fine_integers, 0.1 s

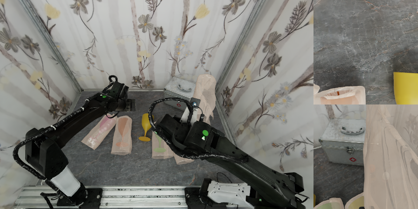R 242 -191 351, 86 -30 -42, -34 -94 -4, 4. L 421 110 198, 56 -12 -82, -6 -99 10, 94. Camera -55 -62 797, 63 -1 -78, -1 -100 0
24234,-19064,35144,24797,-4729,15957,410,42052,10994,19844,28895,-420,9011,9380

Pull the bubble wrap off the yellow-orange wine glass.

22001,-27813,35237,22575,-5394,14482,0,40645,5484,16643,29639,-891,4718,9380
